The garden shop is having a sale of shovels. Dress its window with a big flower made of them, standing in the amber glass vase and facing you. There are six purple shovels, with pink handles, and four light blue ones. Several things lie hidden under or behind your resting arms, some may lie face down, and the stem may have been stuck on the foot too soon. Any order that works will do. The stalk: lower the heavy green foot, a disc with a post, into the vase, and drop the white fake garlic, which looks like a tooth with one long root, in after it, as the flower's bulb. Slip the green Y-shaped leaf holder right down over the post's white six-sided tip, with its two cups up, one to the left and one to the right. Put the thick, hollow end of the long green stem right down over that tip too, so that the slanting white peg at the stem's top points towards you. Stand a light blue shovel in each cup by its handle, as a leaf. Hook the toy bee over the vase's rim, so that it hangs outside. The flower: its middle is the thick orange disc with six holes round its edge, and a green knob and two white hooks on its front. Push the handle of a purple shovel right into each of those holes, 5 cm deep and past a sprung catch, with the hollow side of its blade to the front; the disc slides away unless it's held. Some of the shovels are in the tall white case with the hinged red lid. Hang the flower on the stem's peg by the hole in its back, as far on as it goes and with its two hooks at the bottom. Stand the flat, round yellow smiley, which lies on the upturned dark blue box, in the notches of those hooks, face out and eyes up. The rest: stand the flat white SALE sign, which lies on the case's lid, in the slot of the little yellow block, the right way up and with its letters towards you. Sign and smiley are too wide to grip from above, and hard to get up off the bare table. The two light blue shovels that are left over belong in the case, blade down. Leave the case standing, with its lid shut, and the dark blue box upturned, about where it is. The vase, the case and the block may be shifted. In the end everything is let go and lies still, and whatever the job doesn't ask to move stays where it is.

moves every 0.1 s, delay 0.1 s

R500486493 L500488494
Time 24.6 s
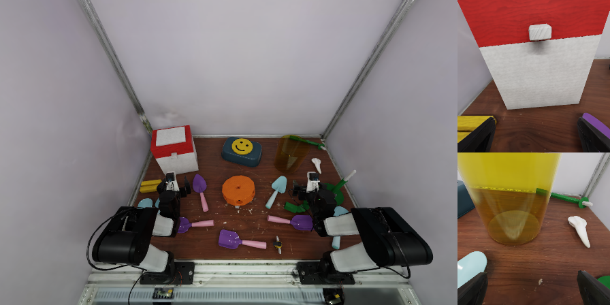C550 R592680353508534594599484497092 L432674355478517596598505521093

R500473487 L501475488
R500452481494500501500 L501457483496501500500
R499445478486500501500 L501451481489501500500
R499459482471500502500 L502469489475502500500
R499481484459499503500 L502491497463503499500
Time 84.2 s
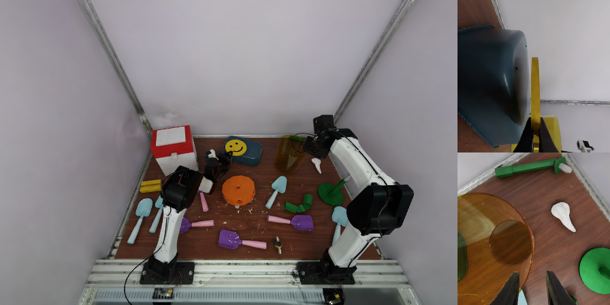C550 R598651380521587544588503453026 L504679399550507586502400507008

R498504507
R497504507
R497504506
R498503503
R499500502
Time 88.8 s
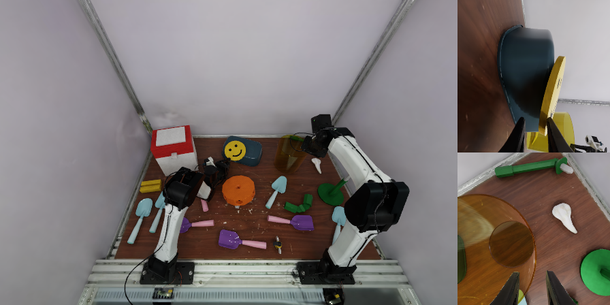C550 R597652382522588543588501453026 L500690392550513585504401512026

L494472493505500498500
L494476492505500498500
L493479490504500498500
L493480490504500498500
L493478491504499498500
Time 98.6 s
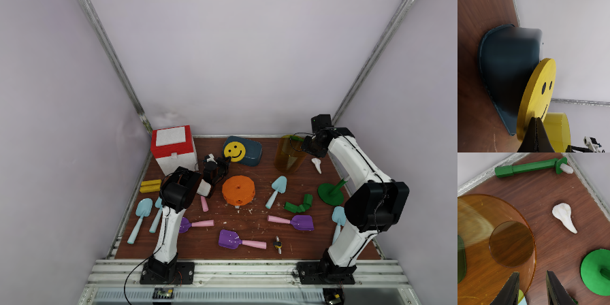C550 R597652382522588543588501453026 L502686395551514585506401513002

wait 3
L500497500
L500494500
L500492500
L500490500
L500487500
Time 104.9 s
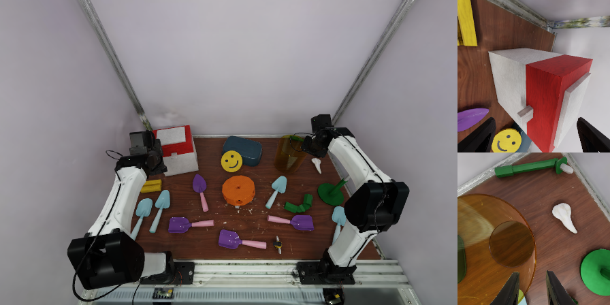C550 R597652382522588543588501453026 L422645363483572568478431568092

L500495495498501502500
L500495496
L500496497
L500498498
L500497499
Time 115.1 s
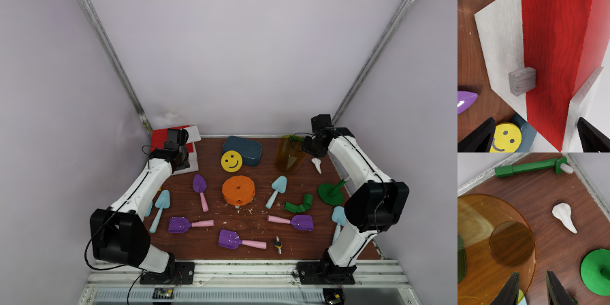C550 R597652381522588543588501453026 L443650373481571568480430568093

L512500500
L508500501
L505501501
L503500502
L504501502
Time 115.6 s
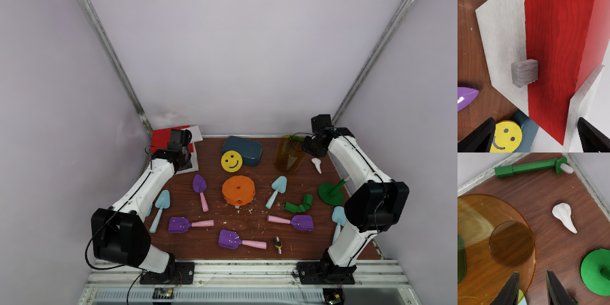C550 R597652381522588543588501453026 L446650373480571568480430568093

L500500500
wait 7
L500492500
L500483500
L499476500
L499469502
L500467499505498501500
L501467496507498501500
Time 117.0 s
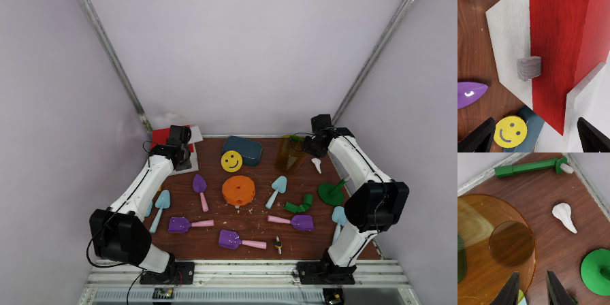C550 R597652381522588543588501453026 L447647370482576563481435573093

L500474497507498501500
L498474500509497501500
L496471504511497501500
L496470507512497501500
L495470507512497501500
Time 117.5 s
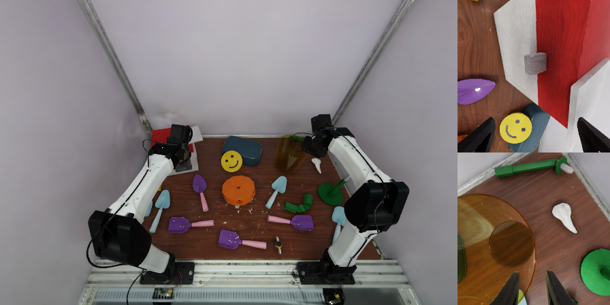C550 R597652381522588543588501453026 L448647367483578560482438576093

L495471508512497501500
L496473508511497501500
L497479508509498500500
L499487507506498500500
L500495504503499500500
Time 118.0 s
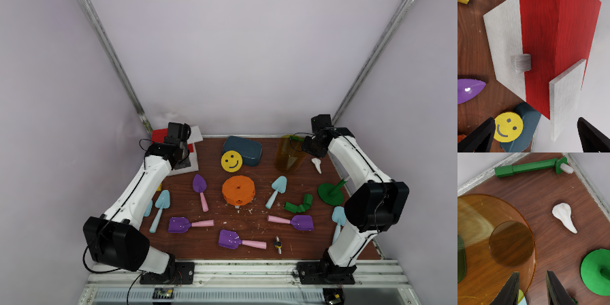C550 R597652381522588543588501453026 L447641368481573565481432571093

L500499502
hold
hold
hold
hold
L507502491504501503460
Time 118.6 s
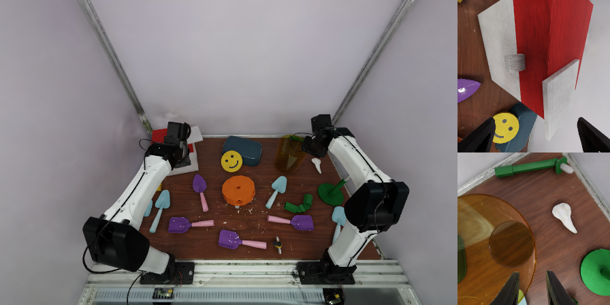C550 R597652381522588543588501453026 L447640369480571567481430569093

L513502482510502506460
L521506475519503510460
L522507476527501513480
L523506493534498513490
L523503510539496511500
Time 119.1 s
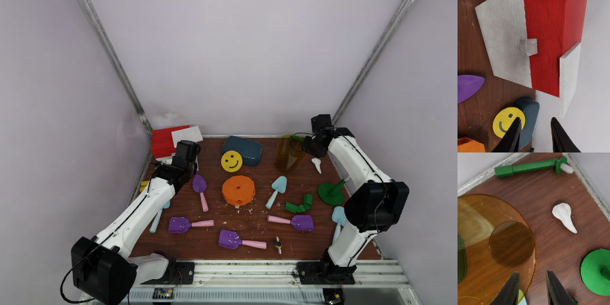C550 R597652381522588543588501453026 L455644360479557579491418557035

L524502531542492507500
L525501543543490504500
L520503545538489501500
L515504540535490500500
L506497524526492499500
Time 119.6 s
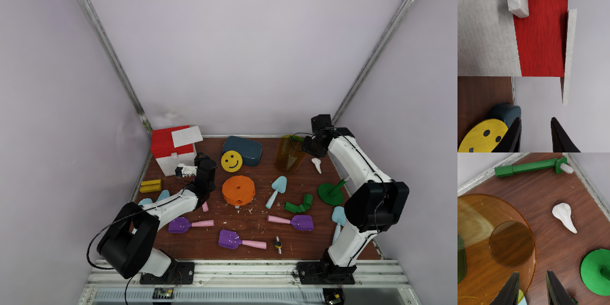C550 R597652381522588543588501453026 L466654372470520593499402520035

L499487509518495498500
L497477500513498497500
L499484499508499499500
L500493499503500501500
L501497499
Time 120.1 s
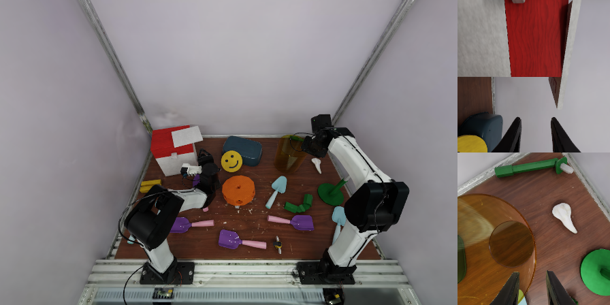C550 R597652381522588543588501453026 L467653377464504593495400502035

hold
L501502500
L501503500
L501503500
L501503500
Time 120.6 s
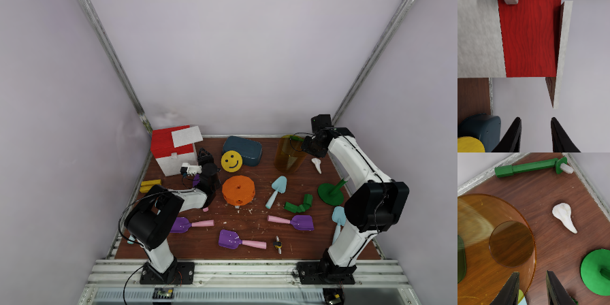C550 R597652381522588543588501453026 L467651377464502593497400501035

L500503500
L500503500
L500503500
L500503500
L500503500
L500503500
L500502500
L500503500
L500502500
L500502500
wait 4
L499492502
L499483505
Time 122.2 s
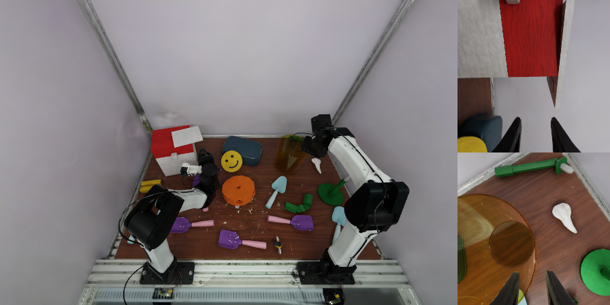C550 R597652381522588543588501453026 L467652377464503593498400502035

L498474508
L498464511503500498500
L496468512503500498500
L494479512
L495489511
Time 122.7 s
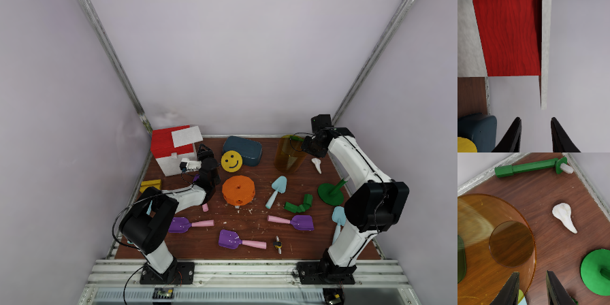C550 R597652381522588543588501453026 L467646379465503594498400502035

L496491511
L498490509502499498500
L498491507503499498500
L499493506
L498494505
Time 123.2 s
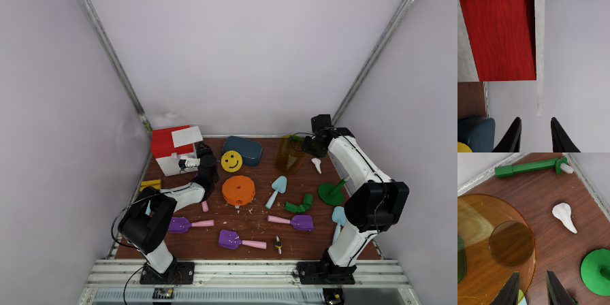C550 R597652381522588543588501453026 L466645381465503594498400503035

L498494505
L498494505
L499495505
L500497503
hold
hold
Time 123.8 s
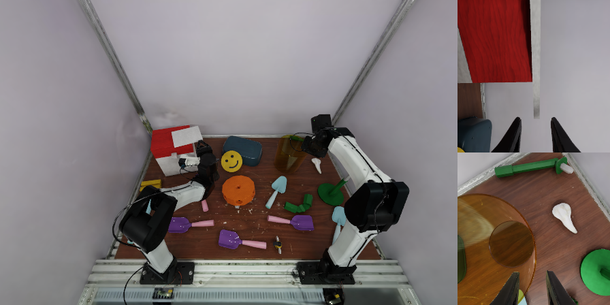C550 R597652381522588543588501453026 L466643382465502593497400501035

hold
hold
hold
hold
L497500507
L495500513
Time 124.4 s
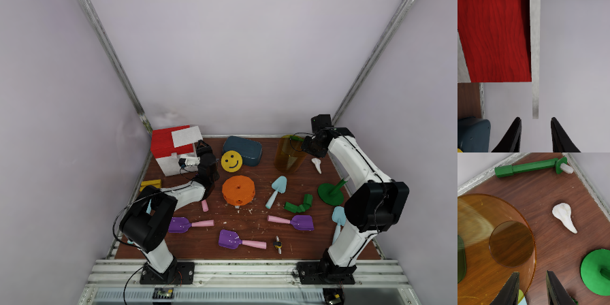C550 R597652381522588543588501453026 L466643382465502593497400501035

L494500516
L496501512
L499502509
L500502508
L499503509498502501500
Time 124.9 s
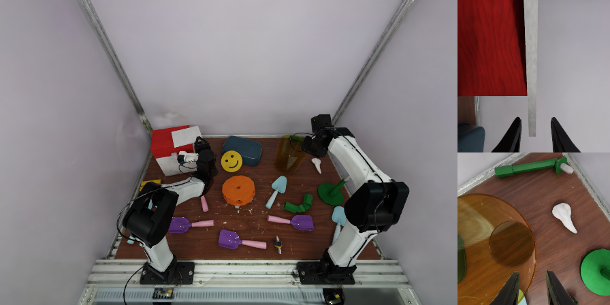C550 R597652381522588543588501453026 L464642387463501593496400499035

L499504510497502501500
L499505510497501501500
L500506509497501501500
L501506506497501502500
L501506503497501502500
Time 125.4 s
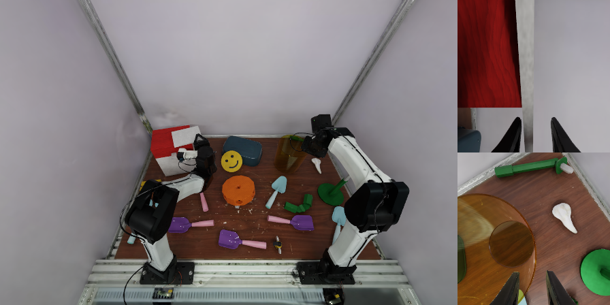C550 R597652381522588543588501453026 L462642391463500593495400499035

L501505501497501501500
L501504501498501501500
L501504501
L500503500
L500503500
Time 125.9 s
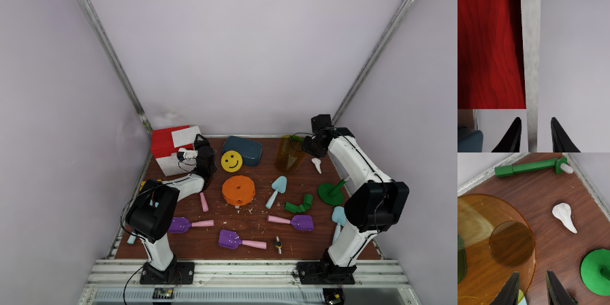C550 R597652381522588543588501453026 L463642391464501593496400500035

L500502500
hold
L500501500499500501465
L500501499500500501465
L500500499500500500486
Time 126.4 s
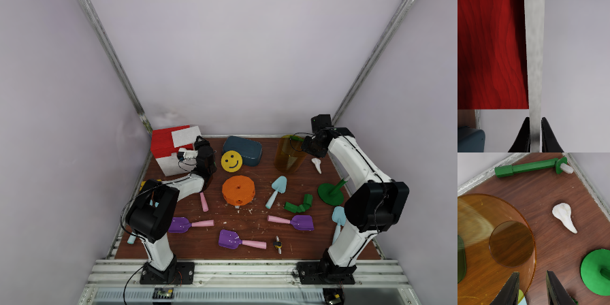C550 R597652381522588543588501453026 L463643391464502593496400501011

L500500499500500500494
L500500500500500500494
L500500500500500500493
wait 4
L499487502498499501493
L497473504496498502493
L492463509489494506493
L485455511484489508493
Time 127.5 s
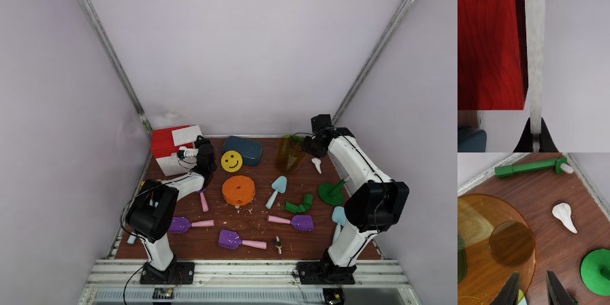C550 R597652381522588543588501453026 L463641393464505593498400505008

L476453503477486513493
L468460493471484517493
L462474477465485521493
L459482466462485523493
L458489454460487524493
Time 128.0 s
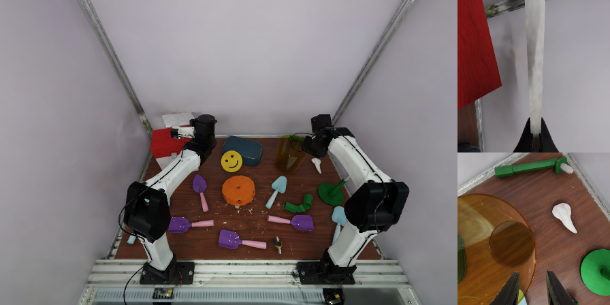C550 R597652381522588543588501453026 L456622397451520585508404528008

L457489446460489524493
L457493440459492524493
L457494435459493524493
L454495427458495521493
L452496422458496518493
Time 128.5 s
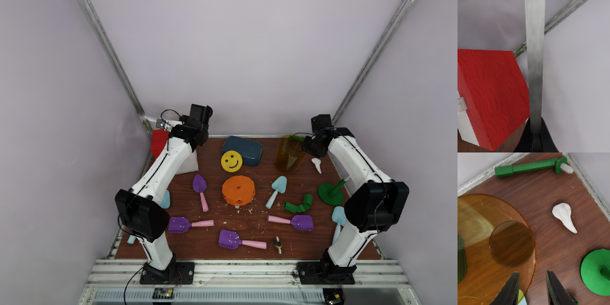C550 R597652381522588543588501453026 L445618384438539568523427564008

L449505418461494507493
L451515418464493496493
L462528430473490484493
L473536442481487475493
L482548460484486471493
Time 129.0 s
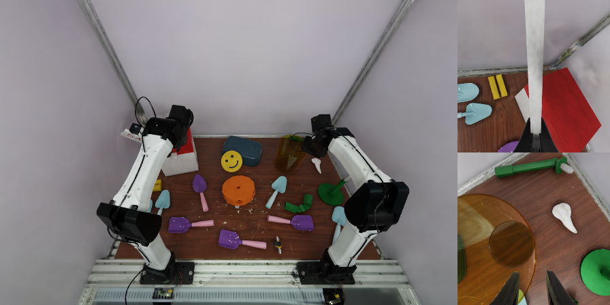C550 R597652381522588543588501453026 L426622358434564539517463591008

L486557473484486468493
L486565486482488467493
L487571497481491467493
L488573503481495469493
L489569505483498471493
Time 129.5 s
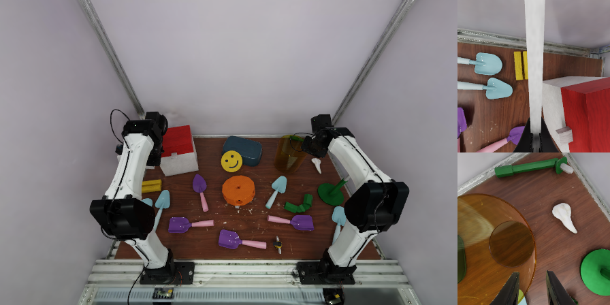C550 R597652381522588543588501453026 L416643352460591514487479597008

L493551505488501476493
L495537504492502481493
L498525502495503486493
L498518502497503489493
L496516502498502491493
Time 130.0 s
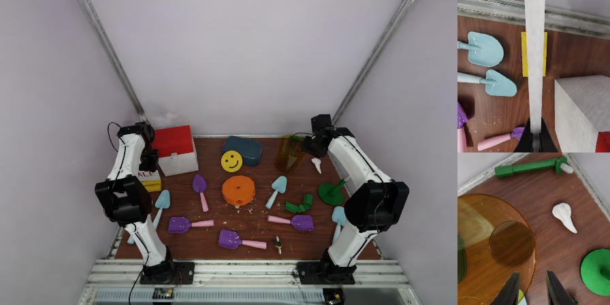C550 R597652381522588543588501453026 L411662354487599501482497598008

L494517501497502492493
L493518501497502492493
L493517500497502492493
L496510499498501495493
L499504498498501497493
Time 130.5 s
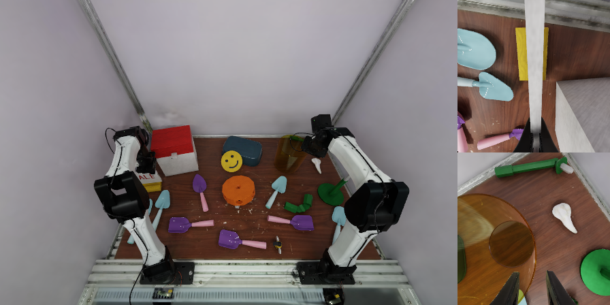C550 R597652381522588543588501453026 L408669356498600499482500598008

L501500498
L501499497
L501500496
L501501495497501500493
L501501494497501500493
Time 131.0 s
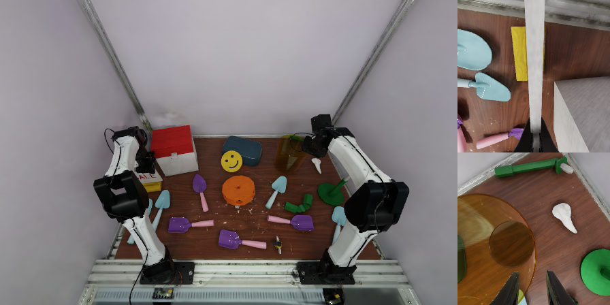C550 R597652381522588543588501453026 L408670357500600501483499598008

L501501494
L500500495
L500501496
L500500498
hold
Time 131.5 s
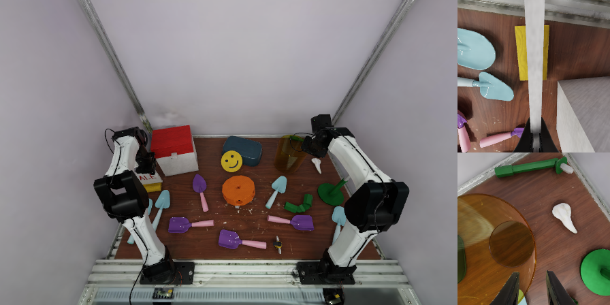C550 R597652381522588543588501453026 L408670355500600499484501599008

hold
hold
hold
hold
hold
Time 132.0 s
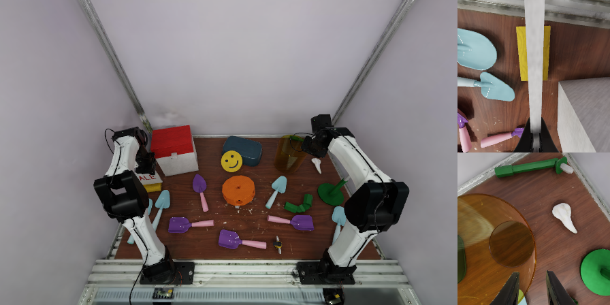C550 R597652381522588543588501453026 L408670355500600498484502599008

hold
L500503499
L500506498
L500507498
L500509498
L500508500
L500506500
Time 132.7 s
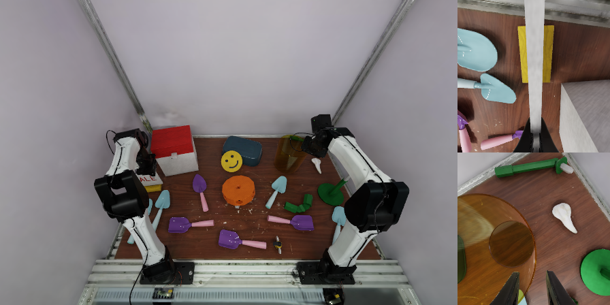C550 R597652381522588543588501453026 L408672354500600496484504599008

L500505501
L500506500
L500504499
L500502500
hold
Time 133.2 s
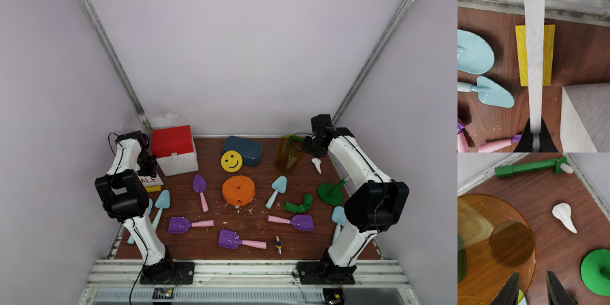C550 R597652381522588543588501453026 L408675355500600497484503599008

hold
L500502499
L500505499
L500504499
L500503499502500499493
L500503499
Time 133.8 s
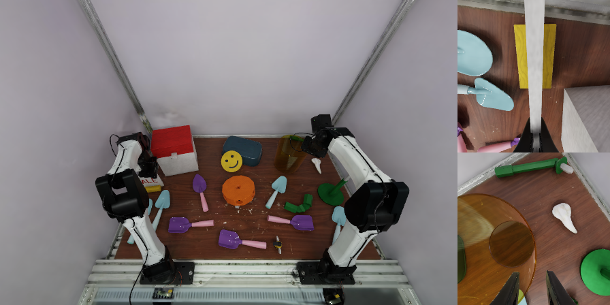C550 R597652381522588543588501453026 L408677354500600496484504599008

L500502499
L500502499
hold
hold
hold
hold
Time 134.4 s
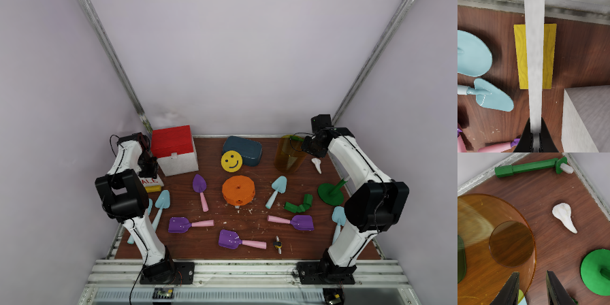C550 R597652381522588543588501453026 L408677354500600497484503599008

hold
hold
hold
hold
hold
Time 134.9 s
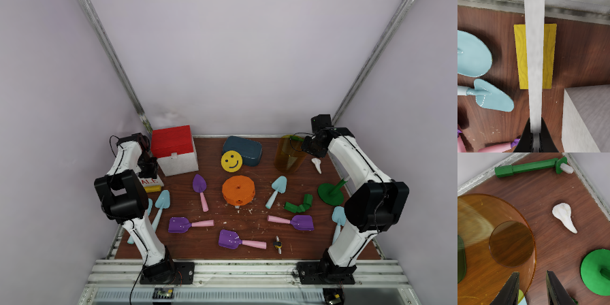C550 R597652381522588543588501453026 L408677354500600498484502599008

L500502501501499499520
L500502501501499499520
L500501501501499499516
L502497502
L503496502
L502497501
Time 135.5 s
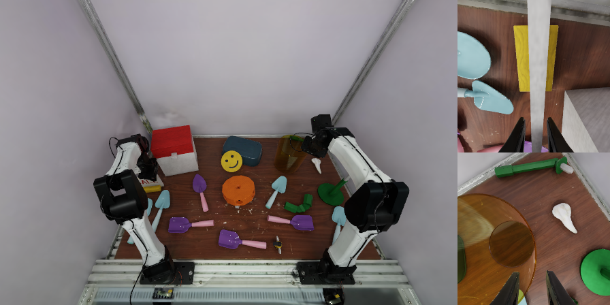C550 R597652381522588543588501453026 L407679354501600498483502599026

L502485501
L501473500
L503463500501503502526
L505462496501505502526
L508472491501507502513
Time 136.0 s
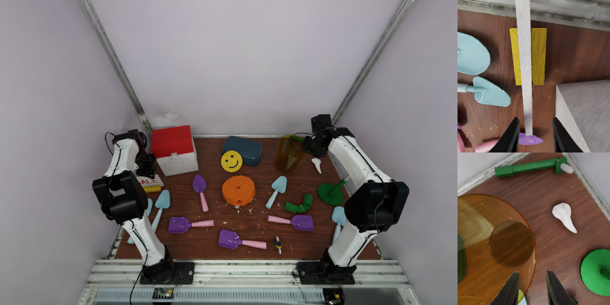C550 R597652381522588543588501453026 L407672356500600502483498599045

L510478489501509503500
L510481491503510504500
L510486491503510504500
L508490493503511505500
L507491496504511506500
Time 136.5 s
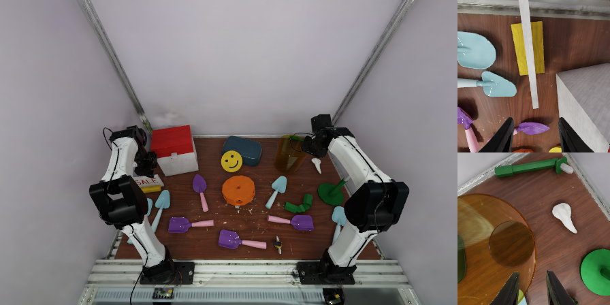C550 R597652381522588543588501453026 L410665353499600505493495600052

L508490498507514508500
L509489498508516509500
L510487498511519512500
L510485501513521513500
L511485502515525516500
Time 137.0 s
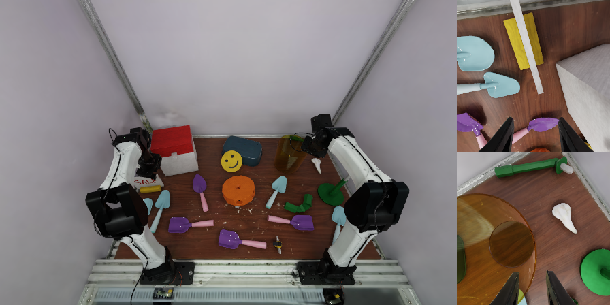C550 R597652381522588543588501453026 L415663351494599512512488599052

L512484505517528517500
L512485508518530519500
L512485511519531521500
L511484515520530522500
L511483517520530523500
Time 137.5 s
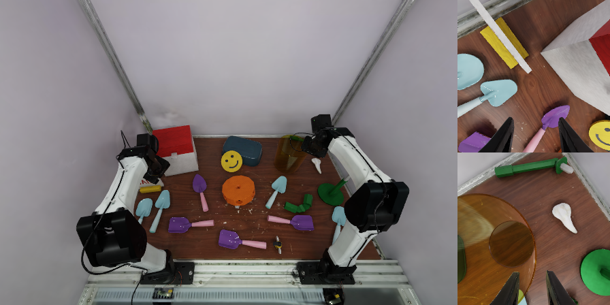C550 R597652381522588543588501453026 L421661349487595530544478587052

L511481521521529524500
L511479523521528525500
L512476525522527525500
L512473527523526526500
L513470528524525527500
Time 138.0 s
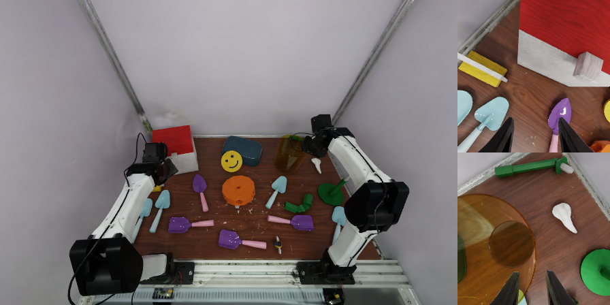C550 R597652381522588543588501453026 L428658352482581555580480556052

L514467529524524527500
L512466528522519524500
L509466526521515521500
L504472520516509515500
L501478514512505509500
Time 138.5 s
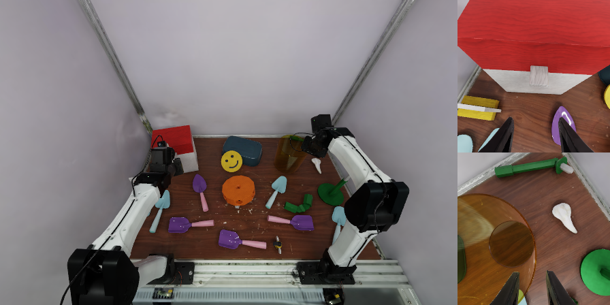C550 R597652381522588543588501453026 L434652360481564574596495528052

L499481510510502505500
L499484507508500503500
L499486506507500502500
L499487505507499502500
L500489504506499502500
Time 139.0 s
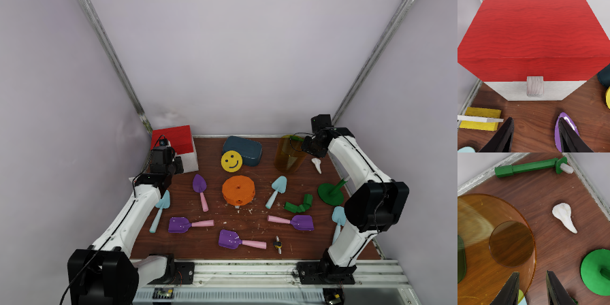C550 R597652381522588543588501453026 L434649362481559578597498525052

L500492503504499501500
L500496502
hold
hold
hold
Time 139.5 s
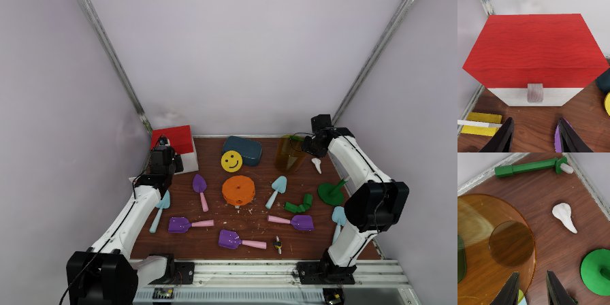C550 R597652381522588543588501453026 L433647363479555581597499526052

hold
L499506507
L497511513
L496516520
L495520522
L495516521499501499500
L495511518
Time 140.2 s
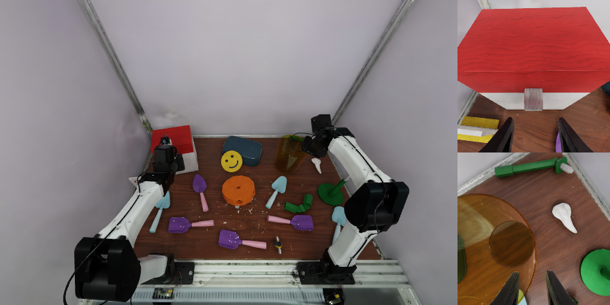C550 R597652381522588543588501453026 L433651367479556580597499526052

L497506515
L498503514
L498502513
L498503514
L497502514
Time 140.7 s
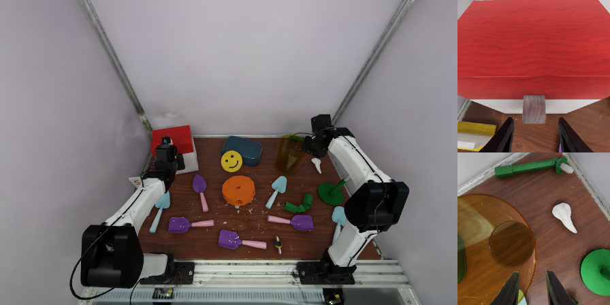C550 R597652381522588543588501453026 L432655371479557580597499526052

L497502514
L497500513
L498497511
L499496509
L499496508
